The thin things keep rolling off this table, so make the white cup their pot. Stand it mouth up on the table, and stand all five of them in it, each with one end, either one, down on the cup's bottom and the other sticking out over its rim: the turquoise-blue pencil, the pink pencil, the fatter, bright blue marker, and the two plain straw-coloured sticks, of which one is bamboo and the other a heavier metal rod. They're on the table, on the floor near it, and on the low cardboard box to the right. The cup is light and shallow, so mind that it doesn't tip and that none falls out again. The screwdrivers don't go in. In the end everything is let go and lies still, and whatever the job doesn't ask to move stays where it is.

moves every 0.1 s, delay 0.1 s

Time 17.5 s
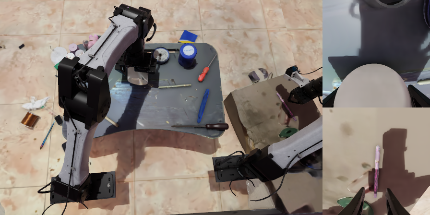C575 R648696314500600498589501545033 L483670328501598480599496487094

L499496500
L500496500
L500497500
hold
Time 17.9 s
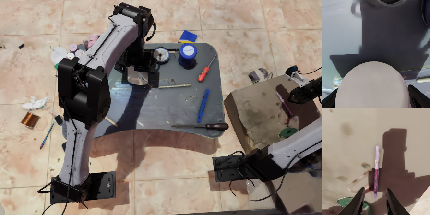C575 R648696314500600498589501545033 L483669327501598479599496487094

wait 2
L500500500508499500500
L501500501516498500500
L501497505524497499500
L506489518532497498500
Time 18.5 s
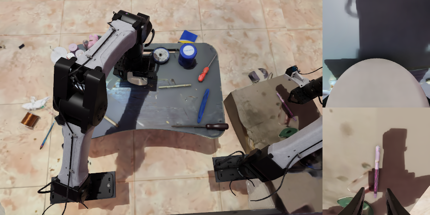C575 R648696314500600498589501545033 L481672323500598480599498488094

L510488525536496497500
L510491527536496498500
L508493526536495498500
L507492527536494498500
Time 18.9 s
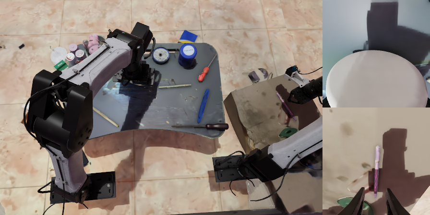C575 R648696314500600498589501545033 L481671321500600505599500488094

L506489527537494497500
L507486529537494496500
L508484529538494496500
L508482529538494496500
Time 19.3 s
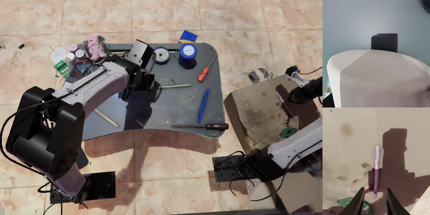C575 R648696314500600498589501545033 L481674321499596529599504490094

L508481528538494496500
L507478528538494495500
L507477528539493495500
L506477525538493495500
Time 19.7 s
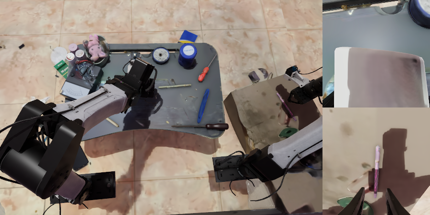C575 R648696314500600498589501545033 L481675322499586550600506493094

L506477523538493495500
L504477521537493495500
L503477520537493495500
L503477519537494495500
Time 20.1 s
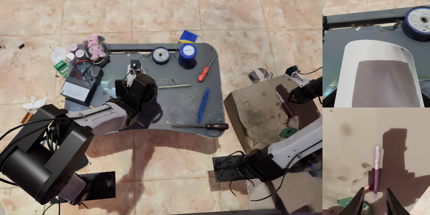C575 R648696314500600498589501545033 L482674324498567575600506497094

L503477517530495495500
L502477514521496495500
L502478512515496496500
L502481509511497496500
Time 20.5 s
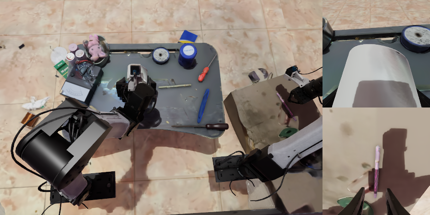C575 R648696314500600498589501545033 L482673326497550586600505501094

L501486506509497497500
L501489504507498498500
L500492503506498498500
L500495502504499498500
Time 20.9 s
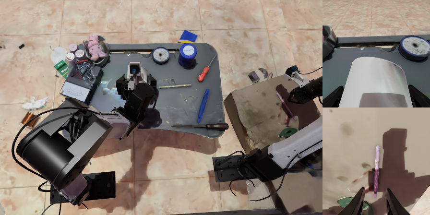C575 R648696314500600498589501545033 L483670328496545589600503503094

L500497501
hold
hold
hold
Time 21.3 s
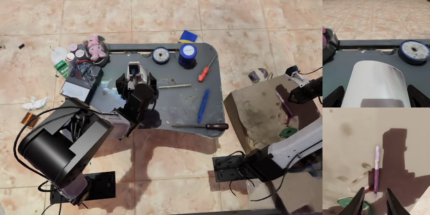C575 R648696314500600498589501545033 L483668329496542591600502504094

hold
hold
L500501499499500500472
L500501499499500500472
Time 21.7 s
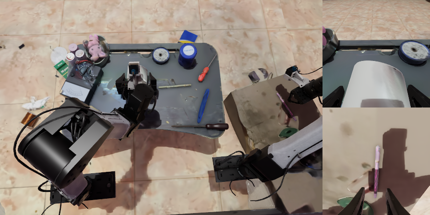C575 R648696314500600498589501545033 L483668328496542591600502504087

L500501499499500500486
L500501500499500500492
L500501500499500500492
L500501500499500500492
L500496499496500500490
L500492499493499499490
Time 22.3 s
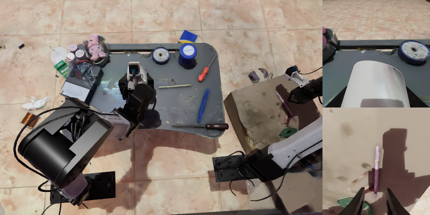C575 R648696314500600498589501545033 L483668328496542591600502504075

L500488499486497496490
L500484500481495494490
L500481500478494491490
L498485496475493491490
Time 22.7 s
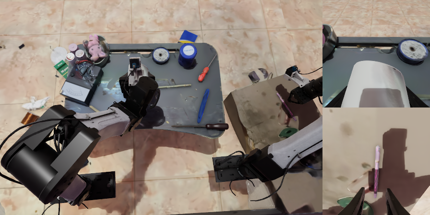C575 R648696314500600498589501545033 L484665329496553585600500505075

L493495491473492492490
L493502486471492493490
L493503484471493492490
L494502484471493492490
